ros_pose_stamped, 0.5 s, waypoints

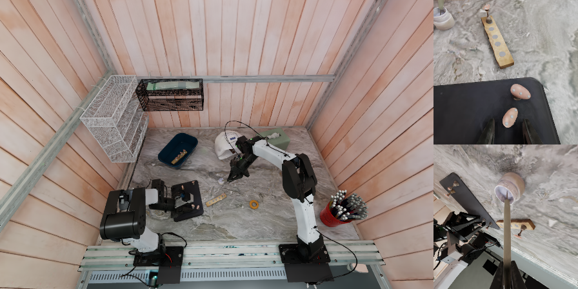R 308 -6 92, -38 61 -70, -28 -80 -54, 7. L 203 189 18, 10 -81 -58, -99 -12 0, 29. Camera -113 62 871, 64 -1 -77, -2 -100 0
right_pose: {position: {x: 0.3083, y: -0.0063, z: 0.0920}, orientation: {x: -0.919, y: 0.072, z: 0.231, w: 0.311}}
right_gripper: {position: 0.0070}
left_pose: {position: {x: 0.2028, y: 0.1891, z: 0.0178}, orientation: {x: 0.667, y: -0.588, z: 0.342, w: 0.303}}
left_gripper: {position: 0.0287}

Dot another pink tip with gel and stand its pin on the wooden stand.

right_pose: {position: {x: 0.3078, y: -0.0066, z: 0.0927}, orientation: {x: -0.919, y: 0.069, z: 0.227, w: 0.315}}
right_gripper: {position: 0.0000}
left_pose: {position: {x: 0.2037, y: 0.1833, z: 0.0176}, orientation: {x: 0.665, y: -0.578, z: 0.357, w: 0.310}}
left_gripper: {position: 0.0292}
